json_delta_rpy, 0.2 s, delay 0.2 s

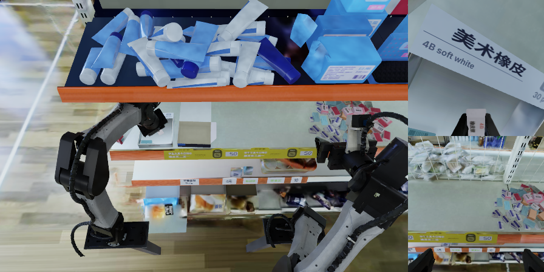R 188 -353 263, 86 -3 -50, -1 -100 5, 93. L 377 183 31, 28 -9 -96, 48 -85 22, 19. Camera -111 25 824, 49 -3 -87, -3 -100 1

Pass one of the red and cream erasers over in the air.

{"left": {"position": {"x": 0.9, "y": 0.5, "z": 8.0}, "rotation": {"roll": 0.7, "pitch": -1.8, "yaw": -1.6}, "grip": 0.36}}
